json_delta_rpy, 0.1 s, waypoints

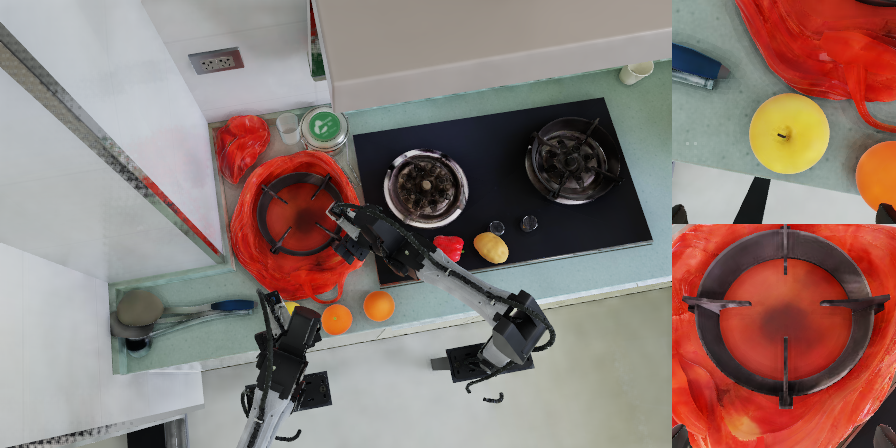R 354 53 168, 49 49 -72, 70 -71 0, 92. L 153 226 142, 44 9 -89, 19 -98 0, 93. Camera 32 111 1350, 28 -3 -96, -17 -99 -2

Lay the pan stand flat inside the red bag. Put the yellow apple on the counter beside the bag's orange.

{"right": {"position": {"x": -11.7, "y": -11.2, "z": -7.9}, "rotation": {"roll": -3.2, "pitch": 3.4, "yaw": 0.1}, "grip": 1.00}, "left": {"position": {"x": 0.0, "y": 0.3, "z": 0.1}, "rotation": {"roll": 0.2, "pitch": 0.4, "yaw": -0.5}}}
